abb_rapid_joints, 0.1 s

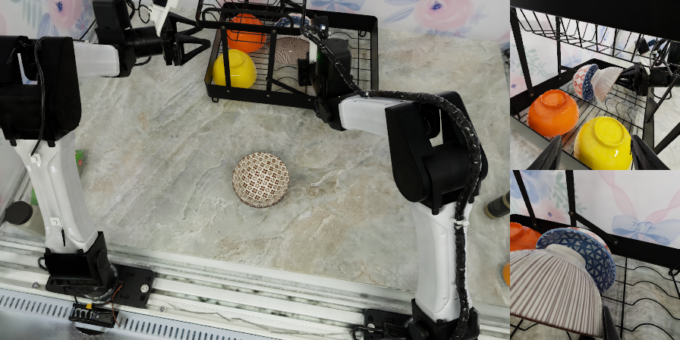R joints 27 135 86 29 11 -2, 584 -44 83, 91 24 -34, 29 -95 9, 7. L joints 8 128 81 26 69 11, 533 213 144, 45 -88 -13, -87 -47 16, 63. Camera -39 -8 718, 42 7 -91, 16 -99 0
T_ROB_R: MoveAbsJ [26.8,134.9,86.4,29.1,11.3,-1.8], vmax, fine, tool0;
T_ROB_R: g_MoveTo 6.5;
T_ROB_L: MoveAbsJ [7.7,127.5,80.6,26.3,68.9,10.7], vmax, fine, tool0;
T_ROB_L: g_MoveTo 63.3;

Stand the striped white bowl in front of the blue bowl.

T_ROB_R: MoveAbsJ [27.2,136.1,86.0,25.9,11.6,-0.6], vmax, fine, tool0;
T_ROB_R: g_MoveTo 0.0;
T_ROB_L: g_MoveTo 64.1;
